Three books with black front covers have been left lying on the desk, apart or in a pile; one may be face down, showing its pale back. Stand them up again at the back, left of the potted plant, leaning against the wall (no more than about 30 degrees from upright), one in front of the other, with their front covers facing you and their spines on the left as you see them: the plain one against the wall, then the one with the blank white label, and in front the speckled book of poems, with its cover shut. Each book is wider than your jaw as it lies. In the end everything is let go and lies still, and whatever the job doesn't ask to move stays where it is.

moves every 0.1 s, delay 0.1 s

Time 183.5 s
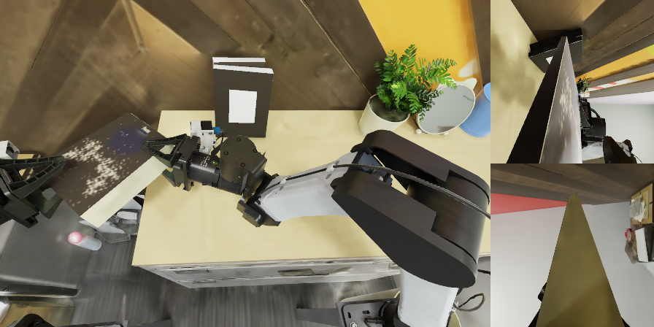C558 R457597317404493528491599493040 L432590303571512569513401505052

R501491499 L491499495
R501492500 L488499493502498502500
R501492504503500499490 L486498492504498504500
R500492508506500498490 L486498493506499505500
R499491514511498495490 L486497493509500507500
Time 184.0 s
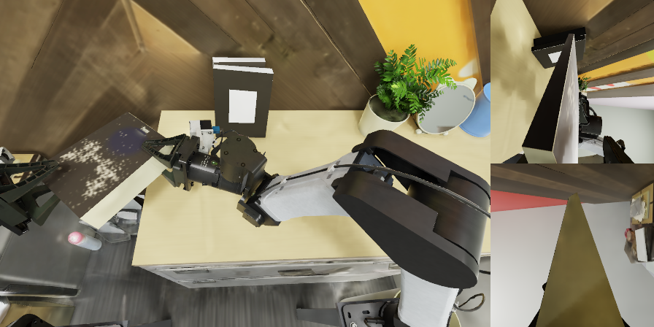C558 R457596316404494527492599494040 L430590300571514569508401513052

R500490522516497492490 L486496494511500509500
R504491532521497490490 L486494495514500511500
R509493538524498489490 L486493495515500511500
R513497538526497488490 L484493493514500510500
R515497535527495488490 L483496492514500511500
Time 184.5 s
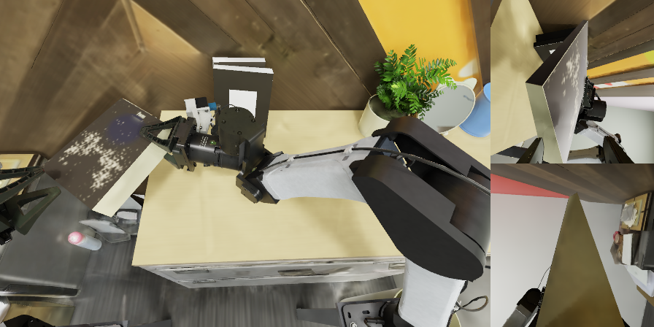C558 R458595324402502522505599510040 L426588296572513568505401515053

R513481527528490492490 L480500497518501520500
R511472521528487493490 L480499501521502528500
R518473517527485493490 L481495503518502529500
R525473517527485493490 L484495503513502525500
R531467515527484495490 L486495503509502523500
